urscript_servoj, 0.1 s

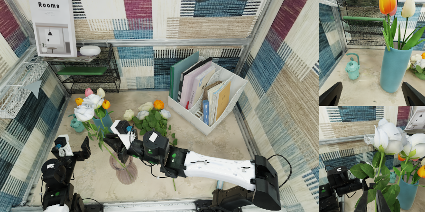R joints 69 79 62 18 1 4, 176 129 366, 38 93 -1, 92 -37 -10, 16. L joints 11 20 7 8 11 1, 265 324 197, 100 1 -10, 1 -100 0, 92. Camera -109 -34 886, 63 -3 -78, -4 -100 0
servoj([1.1957, 1.3844, 1.0799, 0.3091, 0.0176, 0.0751]) # right
rq_move(211) # right
servoj([0.1929, 0.3404, 0.1232, 0.1407, 0.1865, 0.0128]) # left
rq_move(0) # left

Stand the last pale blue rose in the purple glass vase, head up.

servoj([1.1996, 1.2366, 0.9604, 0.2755, 0.0220, 0.0725]) # right
rq_move(214) # right
